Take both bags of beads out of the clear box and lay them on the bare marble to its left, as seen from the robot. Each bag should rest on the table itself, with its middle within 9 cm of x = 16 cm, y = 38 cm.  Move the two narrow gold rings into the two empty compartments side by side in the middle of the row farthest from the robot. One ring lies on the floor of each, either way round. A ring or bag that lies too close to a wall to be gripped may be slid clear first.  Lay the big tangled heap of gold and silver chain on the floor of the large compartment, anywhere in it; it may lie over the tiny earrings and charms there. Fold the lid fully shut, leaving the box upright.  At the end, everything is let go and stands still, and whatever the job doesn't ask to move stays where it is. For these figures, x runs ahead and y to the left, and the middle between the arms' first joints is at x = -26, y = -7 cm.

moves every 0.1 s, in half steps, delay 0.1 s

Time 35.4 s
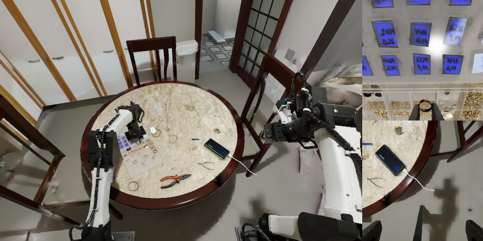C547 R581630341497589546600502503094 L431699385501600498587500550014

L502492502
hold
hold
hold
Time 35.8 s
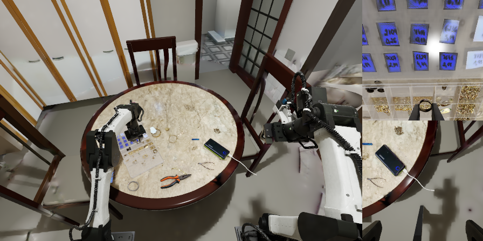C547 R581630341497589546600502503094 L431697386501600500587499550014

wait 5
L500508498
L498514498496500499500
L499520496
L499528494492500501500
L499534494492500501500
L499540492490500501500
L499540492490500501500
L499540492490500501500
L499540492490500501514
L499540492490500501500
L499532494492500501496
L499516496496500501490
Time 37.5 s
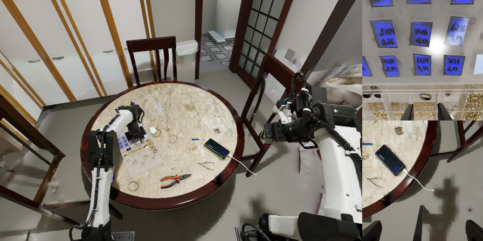C547 R581630341497589546600502503094 L431700385500600497587501550024

L499512496496500499495
L498506498
hold
L500492500
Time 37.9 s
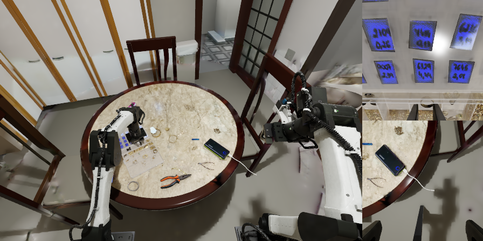C547 R581630341497589546600502503094 L431703385500600495587502550017

L498470498
L499448494502498500500
L513424494510496499500
L528404490514492498500
L574408466519490495500
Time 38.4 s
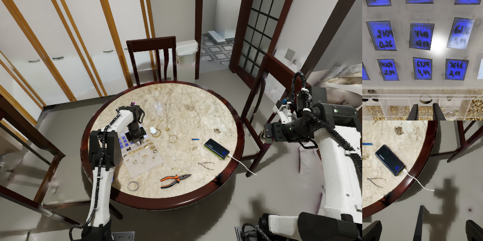C547 R581630341497589546600502503094 L431701385500600496586502551017

L614420440523490493500
L639450421519496493506
L641472431521500493506
L594498463519498493500
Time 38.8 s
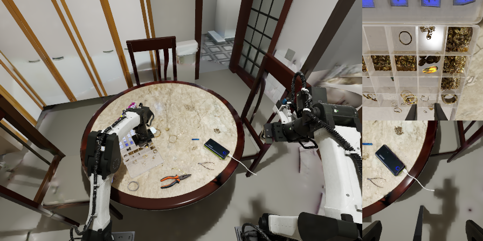C547 R581630341497589546600502503094 L448694373501600499586500551021

L551514483515498494500
L512512502513494494500
L499502504511496495500
L501490506511498495500
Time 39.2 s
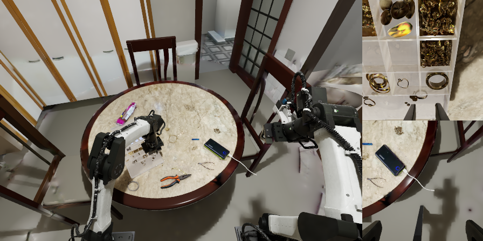C547 R581630341497589546600502503094 L456700366501600500587500550022

L503480508511498495500
L503476508511498495500
L501476508509498495500
L501476506508498497500
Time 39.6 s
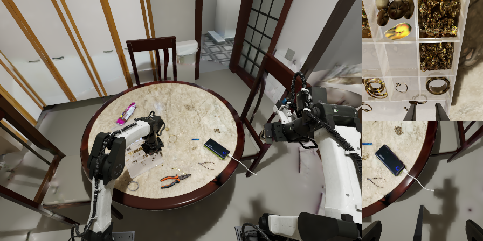C547 R581630341497589546600502503094 L457701367501600501587499550022

L501476506508498497500
L501476504508498497500
L501478504507498497500
L501484504
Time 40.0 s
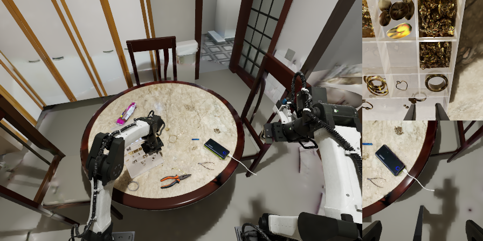C547 R581630341497589546600502503094 L457699367502600503586497550022

L500496502
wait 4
L496508499
L492514499496498501500
L492520497494498501500
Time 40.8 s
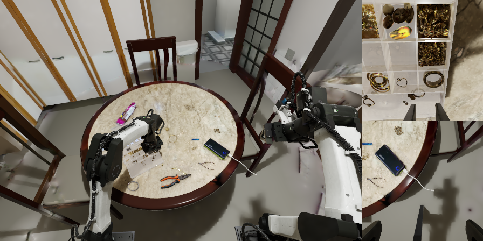C547 R581630341497589546600502503094 L456698368502600504586496551022

L494524497493500503500
L497530493492500503500
L499536492489500505500
L497542490487500504500
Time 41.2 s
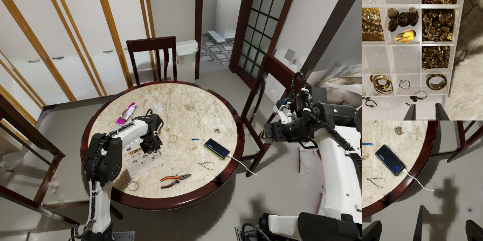C547 R581630341497589546600502503094 L456698368502600504585496552022

L498548488487500504500
L498546488487500504500
L497542490489500505500
L497538490489500505500
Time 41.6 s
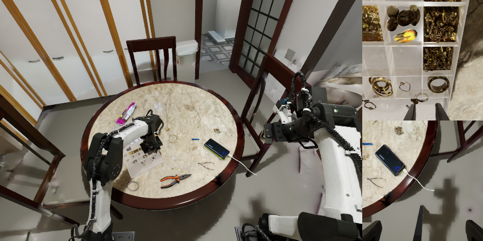C547 R581630341497589546600502503094 L455699368502600503585497552022

L497538490489502505500
L497538490489502505500
L497538490489502505500
L499530492492502503500
L499518496
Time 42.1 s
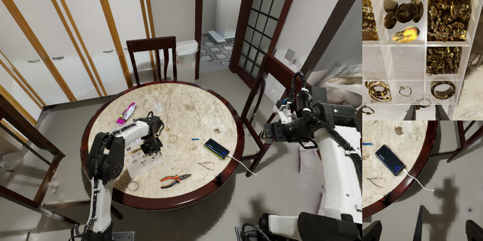C547 R581630341497589546600502503094 L455703367501600500585499552022

L500504498
L500504500
L500504500498500502488
L500504500498500502488
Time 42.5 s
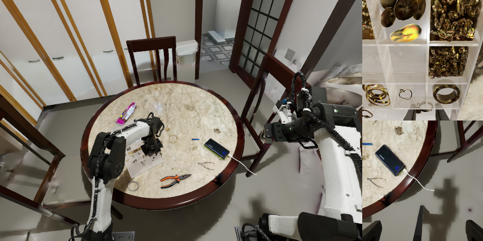C547 R581630341497589546600502503094 L455703366501600499585500552020

L500504500498500502494
L498504498
L500504498
L500504498
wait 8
L496482487493500503500
L491460477489500505500
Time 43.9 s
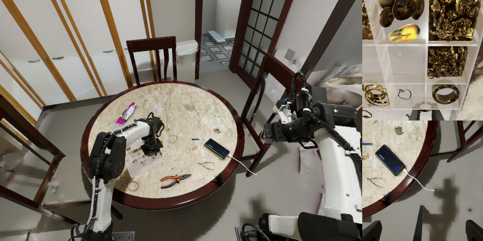C547 R581630341497589546600502503094 L455703367501600499585500552014

L491422478491502505500
L492388483493506503500
L462390513502510500500
L426404534506512499500
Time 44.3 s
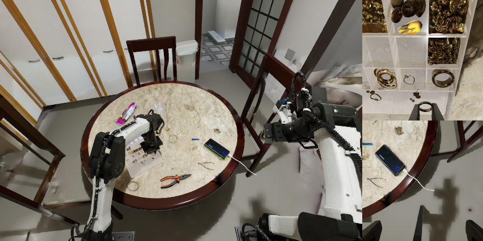C547 R581630341497589546600502503094 L455697367500600497586502551014

L379432551508510499500
L351450566510508499500
L363482565510506501500
L382510560508506501500
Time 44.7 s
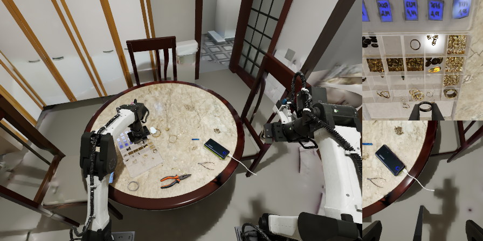C547 R581630341497589546600502503094 L437688378502600503585497552014

L434534535504506501500
L470540524506506501500
L498526514508506499500
L504520503504506501500
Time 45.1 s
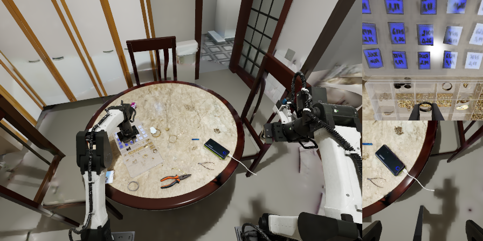C547 R581630341497589546600502503094 L423695382501600502585498553014

L504510503
L503500505504504501500
L503496505506504501500
L504494503
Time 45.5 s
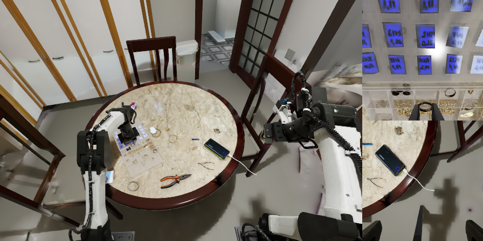C547 R581630341497589546600502503094 L423698382501600502585498552014

L504494503
L505490505506504499500
L503488507
L503486505
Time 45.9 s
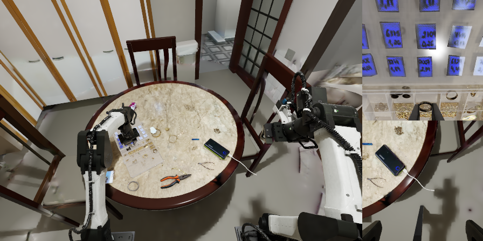C547 R581630341497589546600502503094 L423699382501600501586498552014

L503484505
L504484503
L504482503
L502482502
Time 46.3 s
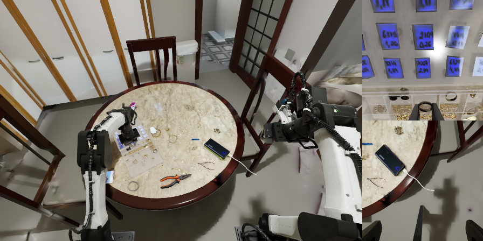C547 R581630341497589546600502503094 L424700382501600502586498551014

L502482502
L500484502
L500492502
hold
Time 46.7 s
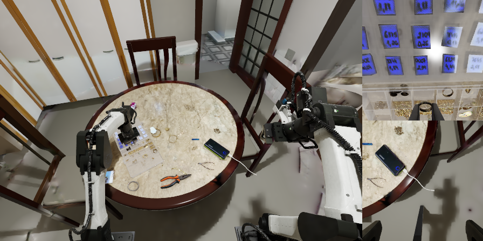C547 R581630341497589546600502503094 L424697383501600504586497551014

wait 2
L500508498496500499500
L503516496
R498502512502500500500 L503522496494500501500
R497506524504498499500 L501528494492500501500
R492514543506496499500 L501534492490500501500
R485524563508494497500 L501540490488500500500
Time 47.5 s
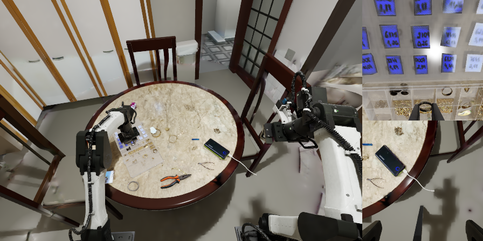C547 R581630342497588547600502504094 L424697383501600504586497551014

R470552597508490497500 L501540490490500501500
R458570625508486497500 L501540490490500501500
R451586643507482497478 L501540490490500501504
R448592650507482497478 L501540490490500501500
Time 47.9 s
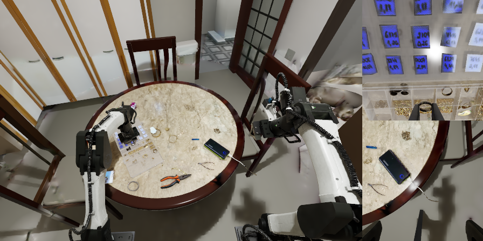C547 R575639354492588546599502513089 L424697383501600504586497551014

R447594646507482497488 L499516490492500501500
R443594641507480495500 L497488490494500501500
R444596639507478495500 L477466509507502507500
R444592639507476495500 L452450527516502512500
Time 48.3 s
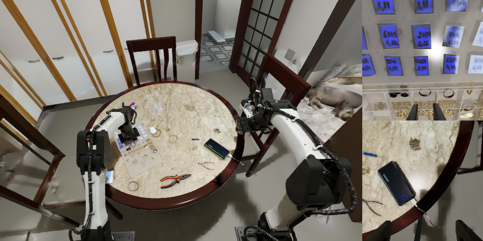C547 R566657374487590541597503523072 L424698382501600503586498551017

R443582643509476495500 L425448544524502518500
R439578643508474497500 L405448559532502519500
R441580633507474497500 L392452563534500519506
R442584623503474496500 L392456563532500517506
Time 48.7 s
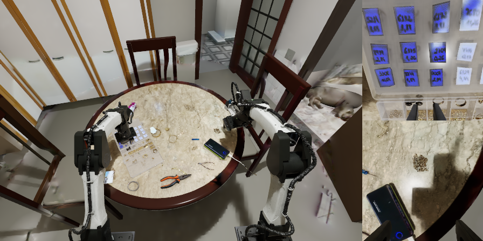C547 R558674395485592537594502533072 L416698385496600506587500549018

R452584596499480494500 L409462554524500514500
R461582573495484493500 L424468548519502511500
R471582544491488493500 L433480547513502508500
R479584533489492490500 L435498541507502505500
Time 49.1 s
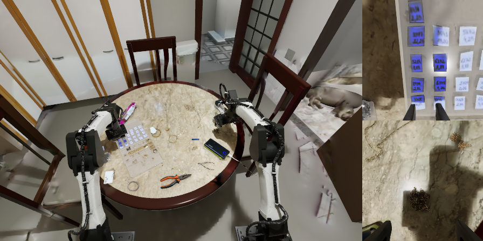C547 R551687412484592537591500541072 L403695390492599515587500550023

R486570514489494492500 L434518539502498502500
R492558501491494493500 L432528535
R495536491493496495500 L452520523
R497522493495496495500 L473510506
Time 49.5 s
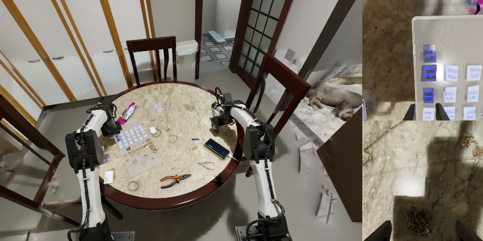C547 R549696416484593534590500543072 L394697398490598519586499550023

R497522493495496495500 L491502495
R497520493495496495500 L496498497
R497520493495496495500 L496498499
R497522493495496495500 L496500497
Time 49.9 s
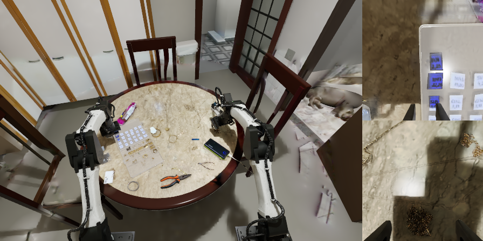C547 R549696416484593534590500543072 L392697398490598519586499550023

R497518493495498495500 L496504497
R497514495497498495500 L497506495
R499504496 L496504497
L496502497
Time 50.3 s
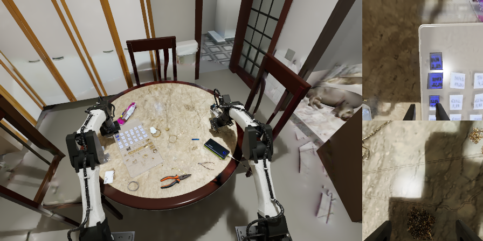C547 R549699415485594532590499544072 L392697398490598517587500550023

L496498499
R504498501
hold
hold
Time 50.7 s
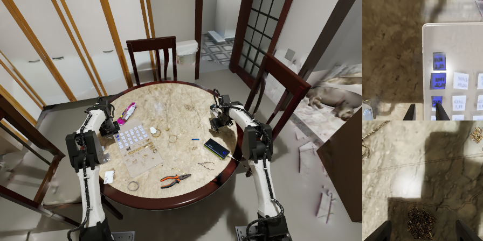C547 R549699415486594532590499544072 L392698398490598517586500550023

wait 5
R501502496498500500500
R501508490494500499500
R502514488494500499500
R502518488492500499500
R501524490492500499500
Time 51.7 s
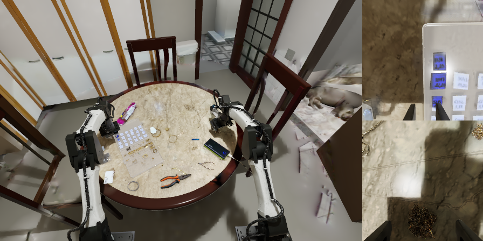C547 R549699414486594530590499545072 L392698398490598517586500550023

R501530490492500499500
R501534492492500499500
R501536492492500499500
R501530492494500499500
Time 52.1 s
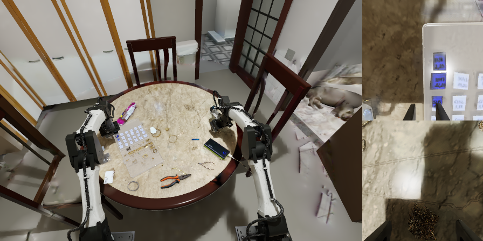C547 R549702413486595528590500545072 L392698398490598517586500550023

R501522494
R501516496
R501516496
R501516496
R501516496
R501514496
R501512496
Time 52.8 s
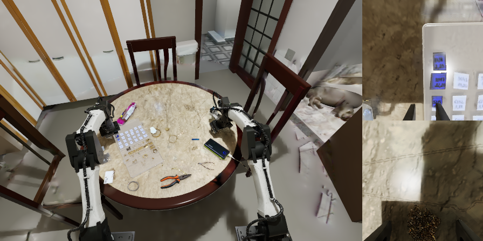C547 R549703413486595527590500545072 L392698398490598517586500550023

R500508498
R500506498
R500504498
R500506498498500500495
R500504498498500500495
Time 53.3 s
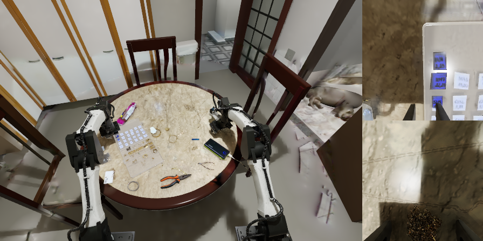C547 R549704413487595527590500545071 L392698398490598516586500550023

R500504498498500500494
R500504498498500500494
R500504498498500500494
R500504498498500500494
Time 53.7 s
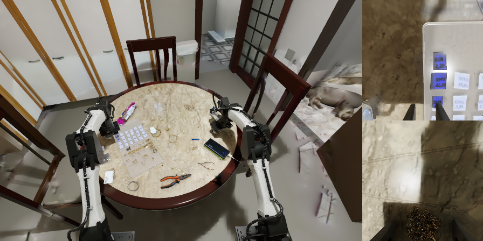C547 R549704413487595527590500545062 L392698398490598516586500550023

R500504498498500500494
R500504498500500500494
R500504498500500500494
R500504498500500500494
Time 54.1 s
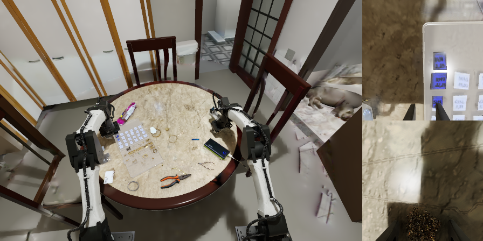C547 R549704413487595527589500545053 L392698398490598516586500550023

R501504494498500500494
R501504494498500500494
R501504494498500500494
R501504494498500500494
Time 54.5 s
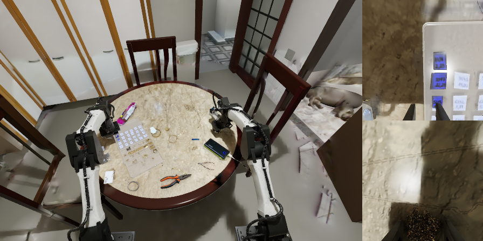C547 R549704413487595527589500545045 L392698398490598516586500550023

R501504494498500500494
R501504494498500500494
R501504494498500500494
R501504494498500500495
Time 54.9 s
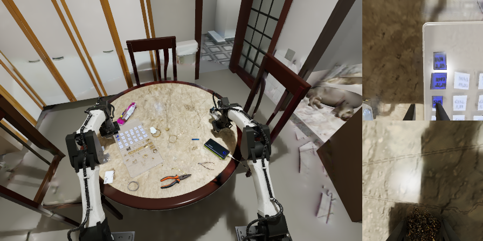C547 R549704413486595527589500545039 L392698398490598516586500550023

R501504494498500500495
R501504494498500500507
R501504494
R501504494
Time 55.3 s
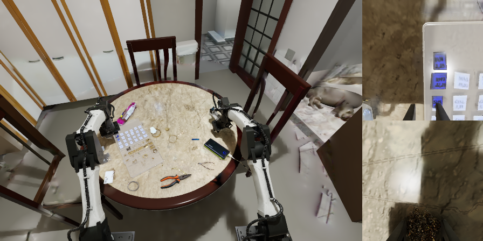C547 R549704413486595527589500545039 L392698398490598516586500550023

R501504494
R501504494
R501504494
R501504494
R501504494
R501482494502500502500
R499460496505500505500
R498422500511500508500
R495384505519500511500
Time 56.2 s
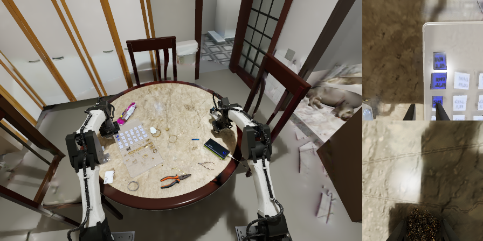C547 R549704413486595527589500545039 L392698398490598516586500550023

R473358504527502512500
R449334501534504515500
R403348484534506515500
R359376472534504515500
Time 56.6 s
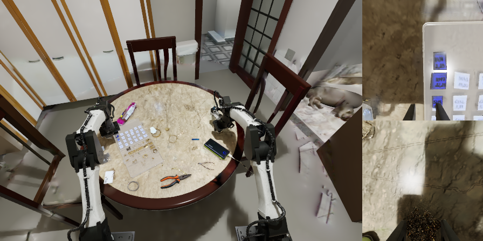C547 R548697408486595527590501544039 L392698398490598516586500550023

R331410456530502514500
R327428449526504514500
R339428455525508512500
R348420462526512514500
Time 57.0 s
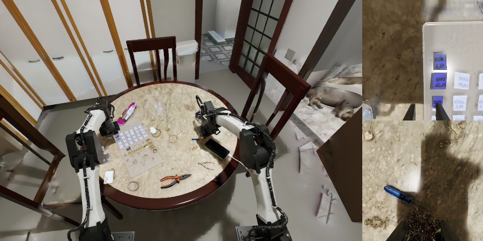C547 R522694393483595527587501549039 L392698398490598516586500550023

R350416460528512514500
R349418454526510516500
R345418452526510516500
R344420449524510516500
